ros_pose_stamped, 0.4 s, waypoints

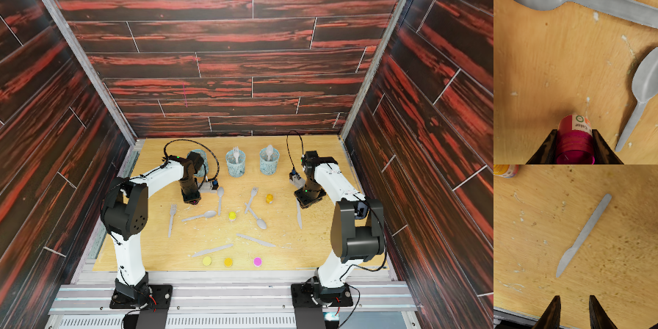R 299 -288 98, -1 0 -100, 48 -88 -1, 28. L 360 172 38, 1 0 -100, -96 -27 -1, 32. Camera -114 -63 881, 62 1 -78, -1 -100 -1
right_pose: {position: {x: 0.2990, y: -0.2881, z: 0.0975}, orientation: {x: -0.969, y: -0.246, z: 0.006, w: 0.004}}
right_gripper: {position: 0.0280}
left_pose: {position: {x: 0.3596, y: 0.1715, z: 0.0384}, orientation: {x: -0.797, y: 0.604, z: -0.002, w: 0.002}}
left_gripper: {position: 0.0316}

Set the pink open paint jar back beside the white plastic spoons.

right_pose: {position: {x: 0.2989, y: -0.2881, z: 0.0978}, orientation: {x: -0.969, y: -0.246, z: 0.006, w: 0.003}}
right_gripper: {position: 0.0283}
left_pose: {position: {x: 0.3585, y: 0.1741, z: 0.0236}, orientation: {x: -0.797, y: 0.604, z: 0.010, w: -0.002}}
left_gripper: {position: 0.0536}
